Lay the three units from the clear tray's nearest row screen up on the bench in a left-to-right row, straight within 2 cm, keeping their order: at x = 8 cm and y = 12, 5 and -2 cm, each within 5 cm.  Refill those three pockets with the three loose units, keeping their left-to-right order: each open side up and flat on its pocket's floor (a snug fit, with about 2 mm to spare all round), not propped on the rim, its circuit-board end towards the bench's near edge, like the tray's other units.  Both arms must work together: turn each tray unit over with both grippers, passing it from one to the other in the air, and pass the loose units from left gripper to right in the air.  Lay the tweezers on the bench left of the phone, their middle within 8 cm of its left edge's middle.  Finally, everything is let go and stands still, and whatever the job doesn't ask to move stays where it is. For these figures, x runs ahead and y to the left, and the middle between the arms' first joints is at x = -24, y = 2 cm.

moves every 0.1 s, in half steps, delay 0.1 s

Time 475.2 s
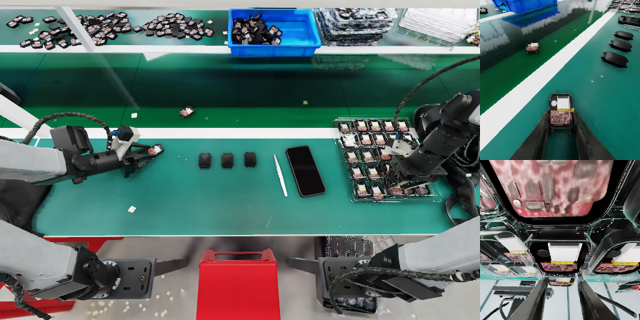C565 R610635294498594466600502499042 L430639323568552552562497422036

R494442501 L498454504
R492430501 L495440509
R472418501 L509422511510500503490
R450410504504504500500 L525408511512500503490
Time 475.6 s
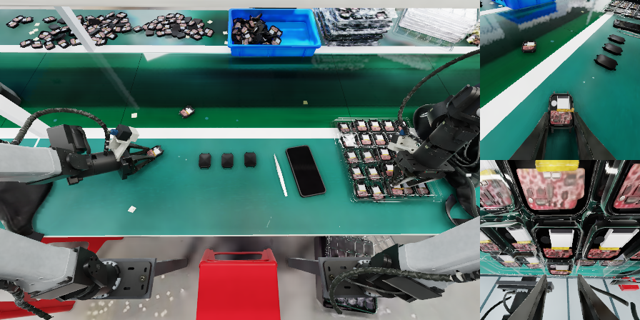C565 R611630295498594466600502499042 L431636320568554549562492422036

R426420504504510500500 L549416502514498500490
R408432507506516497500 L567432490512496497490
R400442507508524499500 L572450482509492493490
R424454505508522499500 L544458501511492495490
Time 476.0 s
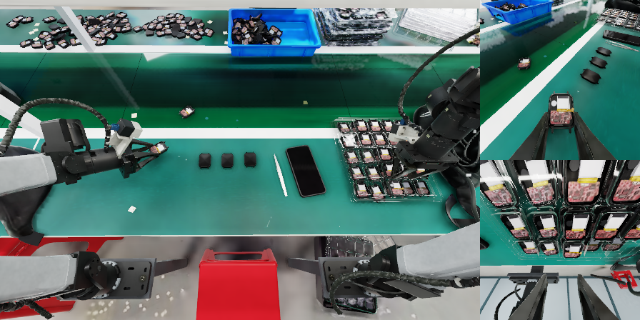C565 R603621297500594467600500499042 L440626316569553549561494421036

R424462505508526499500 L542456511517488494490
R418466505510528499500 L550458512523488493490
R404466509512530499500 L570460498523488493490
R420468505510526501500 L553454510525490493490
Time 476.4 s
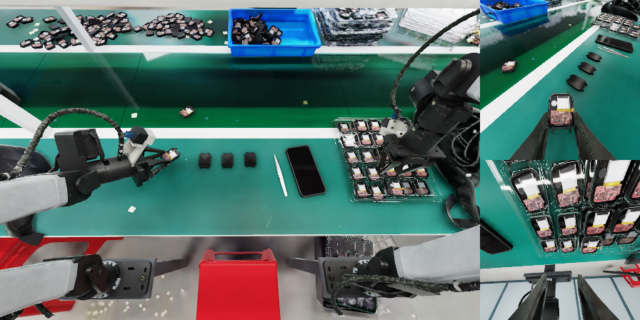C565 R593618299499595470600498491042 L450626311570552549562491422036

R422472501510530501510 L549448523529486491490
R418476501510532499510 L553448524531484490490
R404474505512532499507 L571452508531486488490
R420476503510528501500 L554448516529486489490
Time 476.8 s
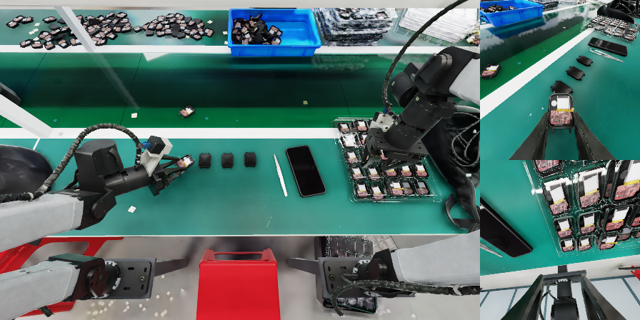C565 R584616301498596473598497482051 L459627307570550551563491423036

R422478505512532501500 L551442524533482486490
R421478509512534499500 L557440524532480484490
R407476513516534498500 L576448509532482482490
R423476513514528500500 L556448516528482483490
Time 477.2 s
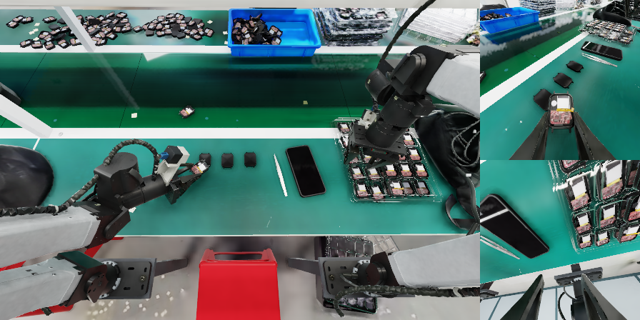C565 R571615302498597476595494471052 L472627301570546554563494423036

R425472517516530500500 L553442522530478480490
R422468521518532500500 L559434523531478476490
R406468523520532500500 L578438509531482476490
R421474517516528502500 L560440515528482477490
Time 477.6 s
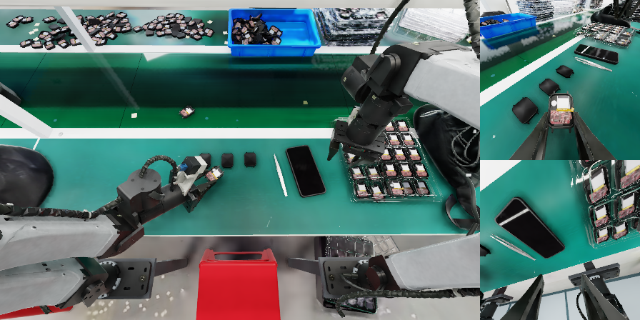C565 R560614304499598481592494461052 L482628297569543558565497424036

R425478515514530500500 L563430525529480472490
R423480515512532501500 L574422530529480469490
R408480519514532498500 L593426523529482469490
R425484515512528501500 L575428522525484471490
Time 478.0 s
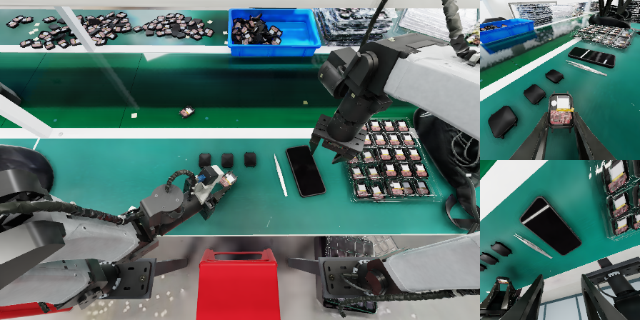C565 R549611306498599486587495451052 L492629294568539561567500426036

R425486513512530499500 L568430530523482471490
R423486511512532499500 L567434537519482472490
R407486513514530498500 L579440537519484474490
R428488508512524499500 L562444527515490476490
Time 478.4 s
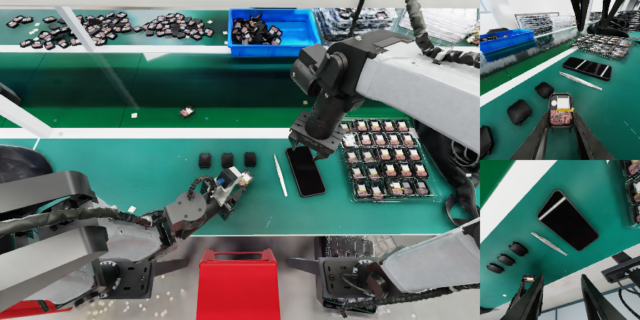C565 R538611308498600490581496442052 L503627295568533566569501428036

R440492505510524499500 L546446531514490478490
R448494504510522499500 L534448532512492481490
R444494502510520499500 L538450534510492481490
R446494500510516499500 L536454530510494483490
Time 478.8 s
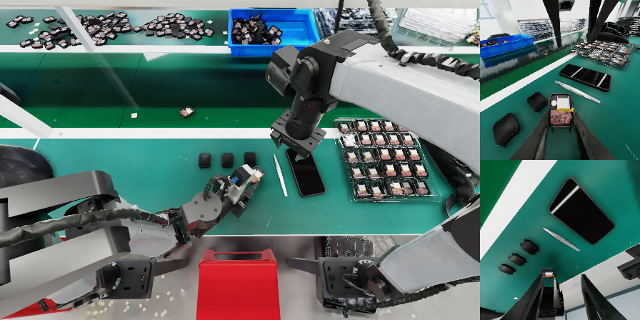C565 R529611309499600493576496435052 L509625297568529568571501429036

R458492501508514501500 L527460527508494485490
R468494500508512501500 L520464520509496487490
R471496497506508501500 L514466517507496487490
R471496495506506501500 L512464517509496487490
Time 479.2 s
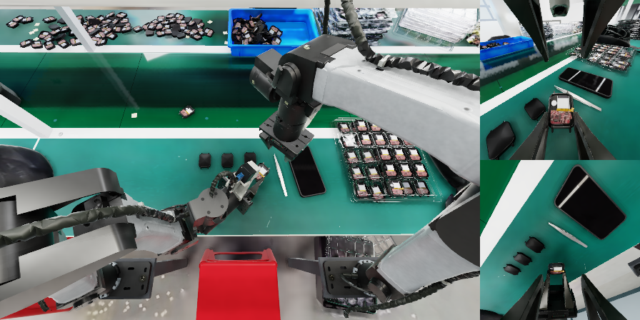C565 R524612309500600495573497432052 L512624299568528568571501430036

R471498493506504501500 L514462517508496485490
R471496493506504501500 L514462517508496485490
R471496493506504501500 L512462515508496485490
R475496495506504501500 L507468511507496487490
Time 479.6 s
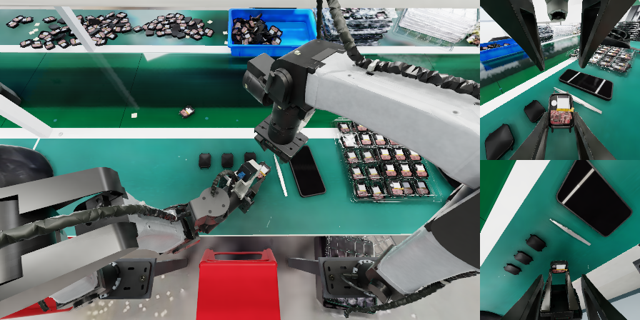C565 R521613308500600495573497431052 L513623300568526569571500430036

R480494498504504502500 L503480508503498492490
R486492500504504502500 L500490504
R488490499504502502500 L500496502
R488488499506502503500
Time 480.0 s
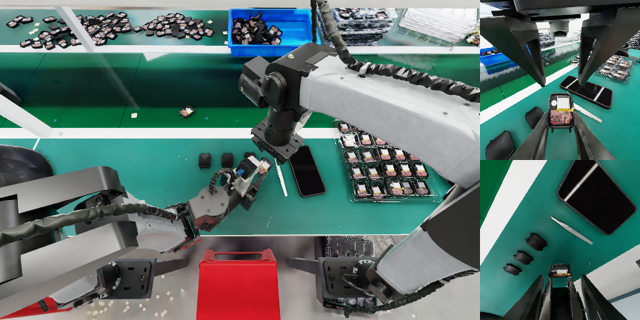C565 R520614307500600495572496431052 L514620301568521570572499431036

R488488497506502503500
R490488499504502502500
R494488499
R498488500
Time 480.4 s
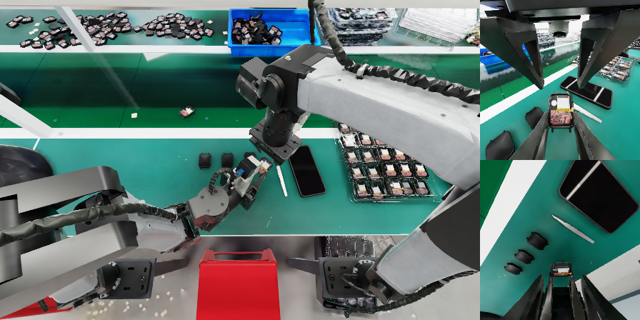C565 R519614307500600496572497430052 L513620301568521570572498431036

R502492498
R502494496
R502494496
R502494498
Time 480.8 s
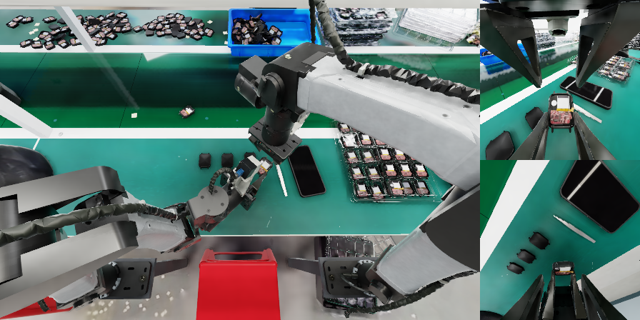C565 R518614307500600497571498430052 L514620301568521571572498431036

R502494498
R500496500
hold
hold
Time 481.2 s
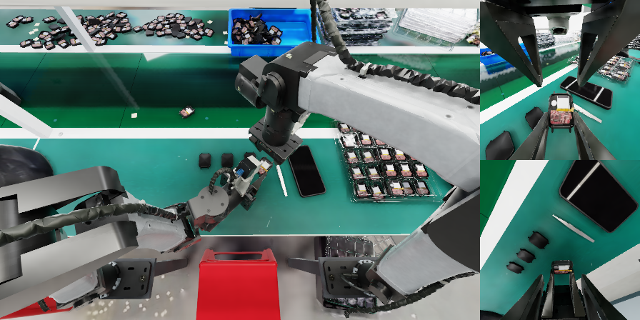C565 R518613307500600497571498430052 L514620301568521570572498431036

hold
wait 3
R498514496500500502500
R495526494498498502500
R495534491
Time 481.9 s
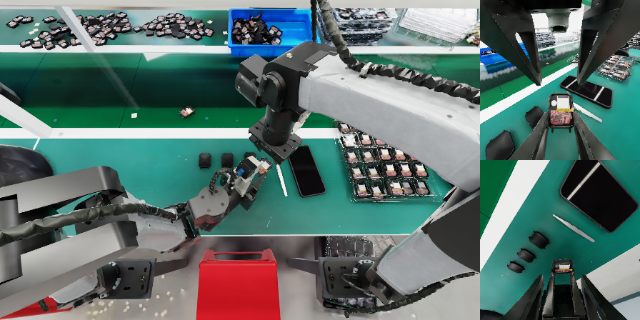C565 R518613307499600497571498430052 L513620301568522570572499431036

R495536491496498502500
R493534491
R491530491
R491530489
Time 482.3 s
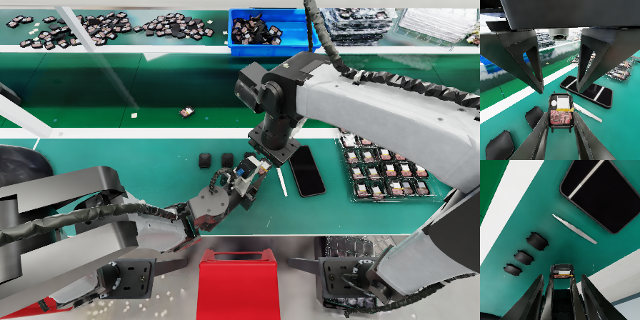C565 R518617307499600497572499430052 L513620301568522570572499431036

R490530487
R490528487
R493526489
R495524491494502503500
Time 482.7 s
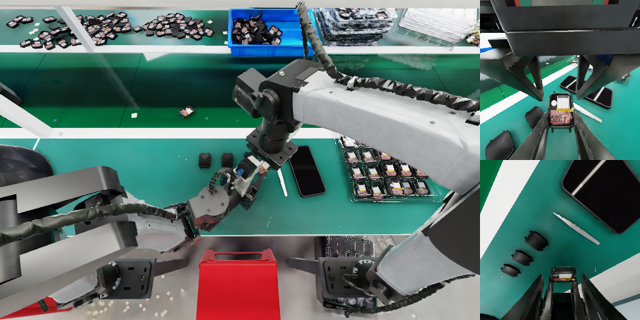C565 R517619306499600498573499431052 L513620301568522570572499431036

R497522490494502503500
R499518490494502501500
R499518490494502501500
R499518490494502501500
